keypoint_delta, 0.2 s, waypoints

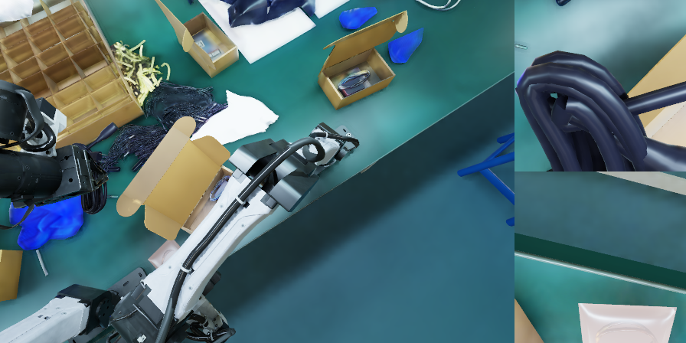R -142 619 -39, -7 99 16, -72 6 -70, 85. L -284 444 128, 9 97 23, 96 -15 24, 45. Camera 703, -1 95 31, 100 1 0

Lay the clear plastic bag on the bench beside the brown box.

R545471496490504489514498478 L538500492497498503506498512
